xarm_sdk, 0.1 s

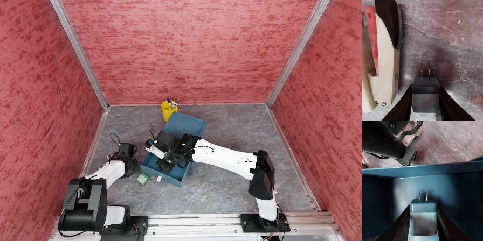R 215 133 172, 22 39 -89, 88 -48 1, 41. L 249 321 15, 32 14 -94, 38 -93 0, 41. Camera -141 57 880, 65 -1 -76, -2 -100 0
right.set_servo_cartesian([214.5, 132.7, 171.6, 179.3, -26.7, 61.4])
right.set_gripper_position(384)
left.set_servo_cartesian([249.2, 321.1, 14.7, -179.8, -20.5, 22.2])
left.set_gripper_position(384)

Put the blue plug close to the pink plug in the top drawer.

right.set_servo_cartesian([217.4, 141.2, 172.4, 180.3, -28.6, 61.9])
right.set_gripper_position(0)
left.set_servo_cartesian([249.1, 321.1, 14.8, -179.7, -20.6, 22.2])
left.set_gripper_position(0)
